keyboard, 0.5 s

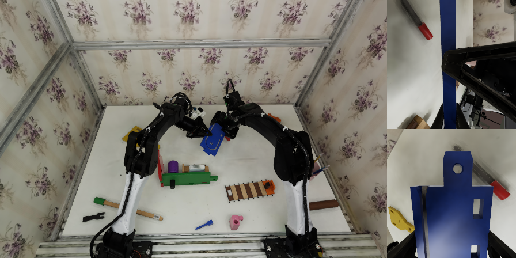R 122 767 642, -36 86 36, 78 49 -38, 84. L 70 756 599, 86 49 -14, 48 -87 -13, 11. Camera 875, 0 77 64, 100 0 0

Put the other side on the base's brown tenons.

R> x13 L> x11
